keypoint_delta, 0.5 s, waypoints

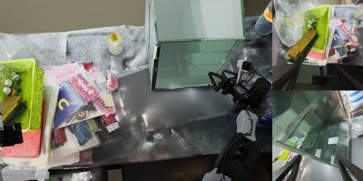R 324 1251 490, -62 21 76, 66 65 36, 92. L -438 1118 233, -8 88 47, 99 2 13, 92. Camera 1431, 0 95 32, 100 0 0

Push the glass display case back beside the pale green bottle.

R482499526476501455460498484 L500500500
